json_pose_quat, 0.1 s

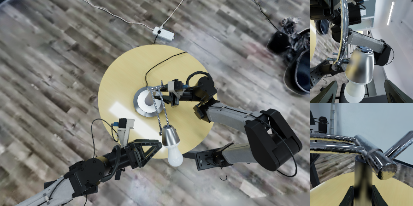R 298 -65 187, 18 98 -2, 98 -18 11, 27. L 106 -31 262, 19 -98 6, -15 4 99, 76. Camera 97 21 775, 26 -13 -96, -18 -98 8
{"right": {"position": [0.298, -0.065, 0.187], "rotation": [0.418, -0.524, -0.484, -0.562], "gripper": 0.027}, "left": {"position": [0.106, -0.031, 0.262], "rotation": [0.719, 0.684, 0.018, 0.119], "gripper": 0.076}}

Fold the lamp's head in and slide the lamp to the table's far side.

{"right": {"position": [0.307, -0.072, 0.185], "rotation": [0.423, -0.561, -0.448, -0.553], "gripper": 0.000}, "left": {"position": [0.092, -0.031, 0.268], "rotation": [0.723, 0.678, -0.037, 0.130]}}
